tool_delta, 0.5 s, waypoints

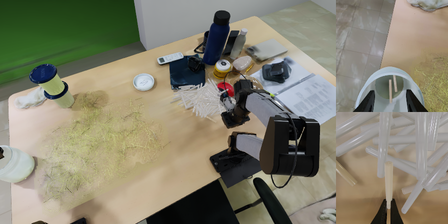R 267 727 382, -4 99 12, 95 0 31, 7. L -601 598 202, -33 83 45, 79 -1 61, 46. Camera 742, -1 85 52, 100 1 0

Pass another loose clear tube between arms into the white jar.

R501494444502500500493 L511544452494496499501
